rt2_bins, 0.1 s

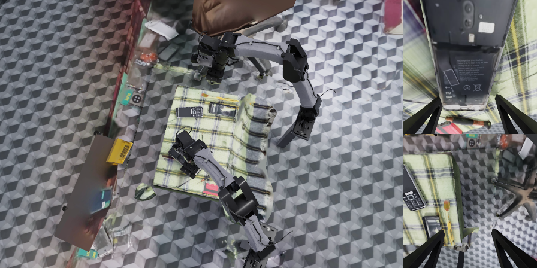R 458 -292 103, 18 3 -98, 17 -99 0, 86. L 373 89 14, 1 -3 -100, -22 -97 3, 92. Camera 249 327 1296, 12 -27 -95, -92 -40 0

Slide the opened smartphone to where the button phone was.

0 129 128 128 128 128 128 16 127 126 128 128 127 132 0
